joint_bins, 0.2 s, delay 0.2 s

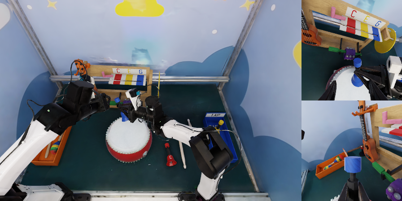R joints 37 101 62 30 -29 12, 365 73 243, 39 91 -13, 87 -41 -28, 15. L joints -33 74 85 -49 -13 -37, 325 134 341, 77 -23 -59, -1 -94 35, 52. Camera -130 -60 893, 64 -1 -77, 0 -100 1

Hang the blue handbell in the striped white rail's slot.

129 131 128 133 128 128 0 128 128 128 128 128 128 138
